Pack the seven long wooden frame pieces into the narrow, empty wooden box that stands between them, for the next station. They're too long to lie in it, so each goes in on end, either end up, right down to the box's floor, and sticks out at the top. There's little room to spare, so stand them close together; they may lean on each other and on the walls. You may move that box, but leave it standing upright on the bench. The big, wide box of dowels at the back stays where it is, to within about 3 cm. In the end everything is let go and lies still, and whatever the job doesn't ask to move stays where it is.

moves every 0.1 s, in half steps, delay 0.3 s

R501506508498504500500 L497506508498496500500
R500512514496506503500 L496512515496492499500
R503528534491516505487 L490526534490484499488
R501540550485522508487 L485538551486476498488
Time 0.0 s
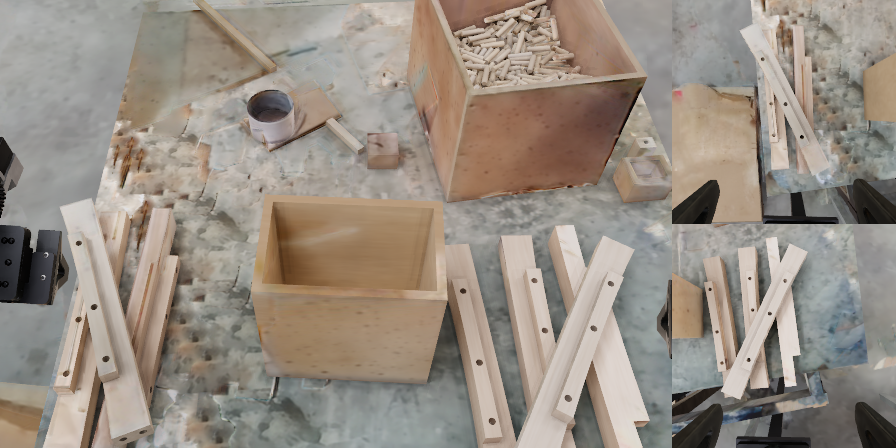C553 R590647330500590543600504492094 L420646345501587548600501495094

R502548562483528508484 L483544565484470498483
R505544568483534508490 L480538573486466500489
R507534568487538508485 L480528575490464501485
R507532568489538506490 L480526573492464501490
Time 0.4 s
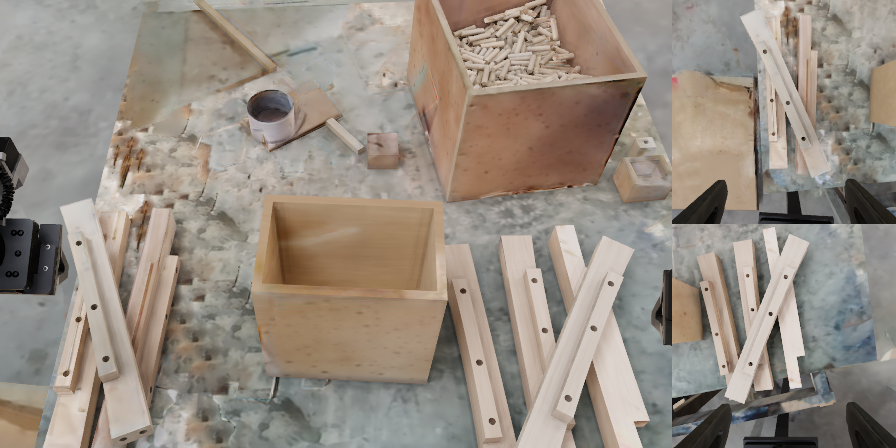C553 R589654336498594534599508485077 L418654350499592538600500503078

R507536566487538506486 L479530569490464501486
R507540564485536506490 L479534569488464502491
R506542562487532506489 L481536567490468501489
R506546556487530506493 L484540561488470502493
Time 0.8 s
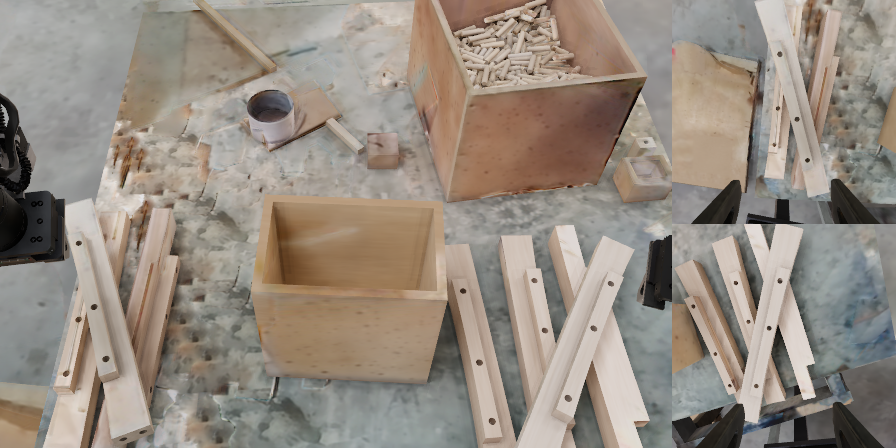C553 R590662347498597525594510469059 L415661362494596529598500519059

R505548554488524504493 L487544554490476501493
R506548556490520501500 L487546554492478501500
R508552555494516501500 L489552552494484501500
R507548552496512499500 L491546554496488503500
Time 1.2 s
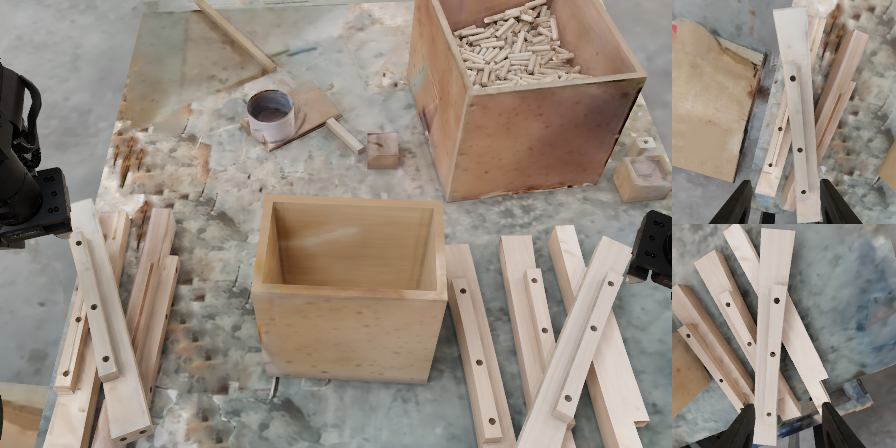C553 R591670356497598518589511457047 L412668372491597523595502531047

R507534537498508498500 L492532544500492502500
R507528535 L493524539503494504500
R506522531 L494520533505496503500
R504522530 L494520533
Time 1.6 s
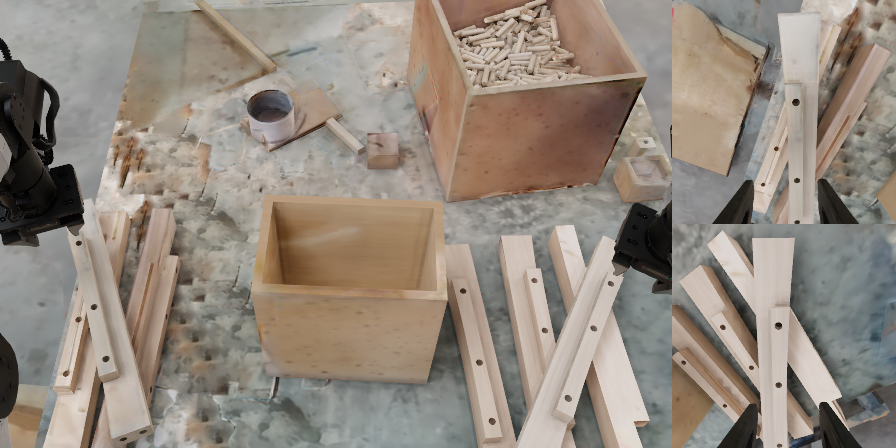C553 R592679364496599514586510450044 L411678379490598517593503538045

R504522526 L494520531
R503520522 L494520527
R502512516 L495514523
R502510516 L495510521
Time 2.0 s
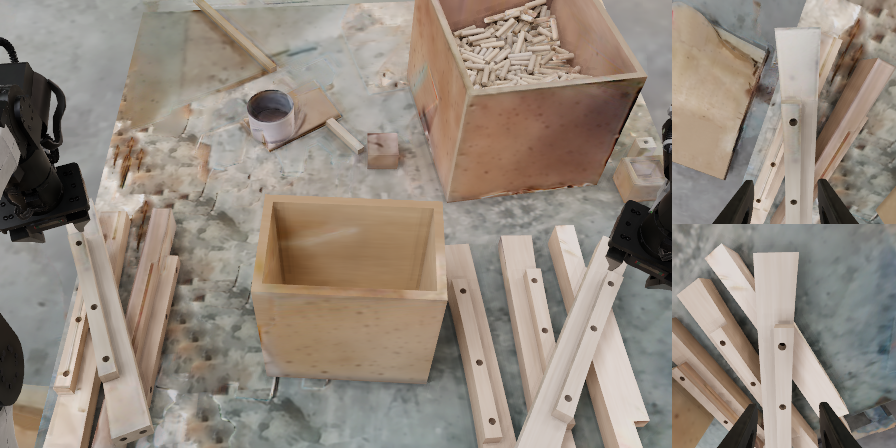C553 R593683368496599514586511450044 L410681383490598518592503539045

R502512516 L495508521
R502514516 L495510521
R502516516 L495512523
R502512512 L496510519
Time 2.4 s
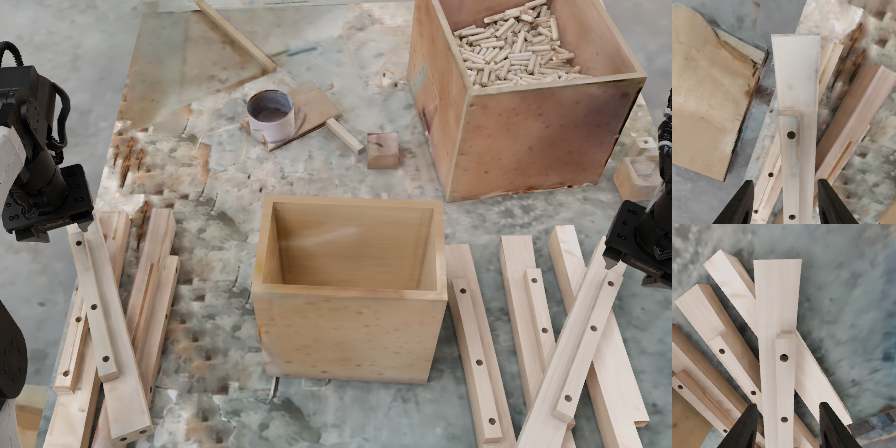C553 R593685370496599515586511450044 L410684385490598518592503539045

R501506510 L496504515
R501502506 L495500511
R501502504 L497498508
R501504504 L497498508
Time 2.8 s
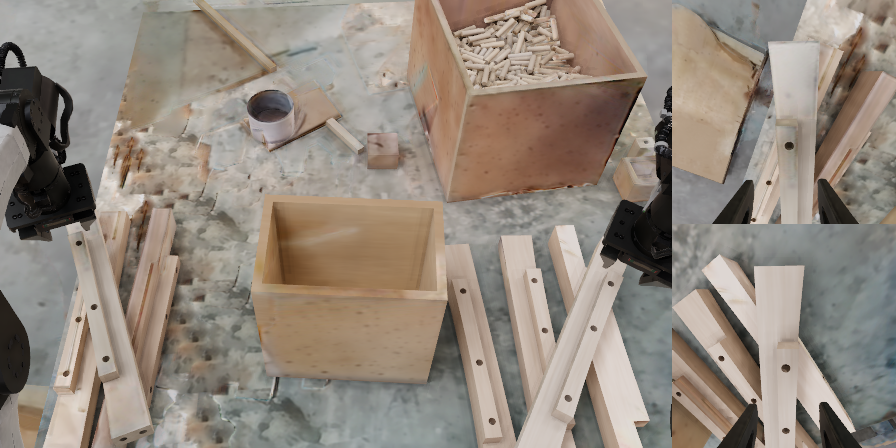C553 R593687372496599515586511450044 L410686387490598518592503539045

R501504504 L497498508
R500504502 L497500506
hold
R499502496
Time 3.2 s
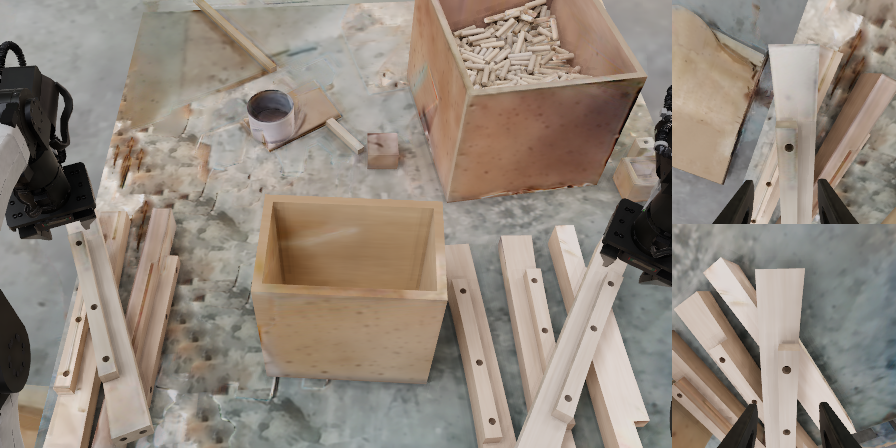C553 R593687372497599515586511450044 L410686388489598518592503539045

R501500496
hold
hold
hold
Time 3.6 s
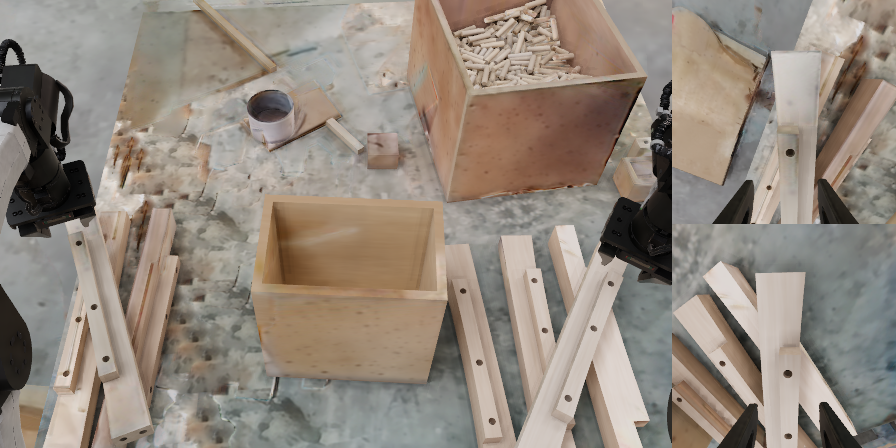C553 R593687373498599515585510449044 L409686388488598518592504540045

L501500496
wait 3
R500508498
R498516498
R498536498
R497550496496500499500
R497554496
R499542504
R497538506
R499534504
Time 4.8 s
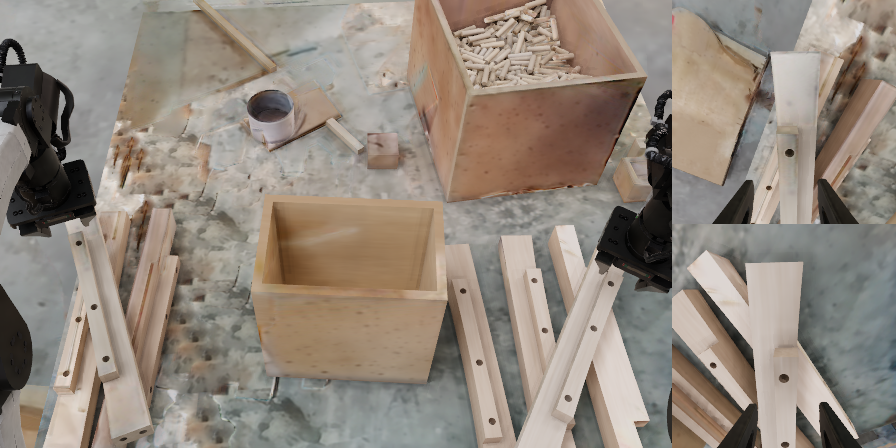C553 R593692371498599512585508449044 L409686389488598519592504540045

R499532504
R499528504
R498526502
R496526503
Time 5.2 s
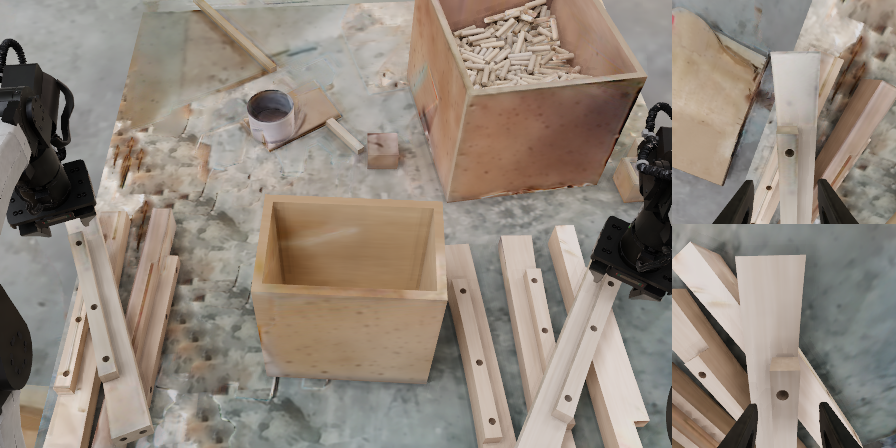C553 R593697372498599512586508449044 L409686389488598519592504540045

R496526501
R496518501
R498514500
R498512500
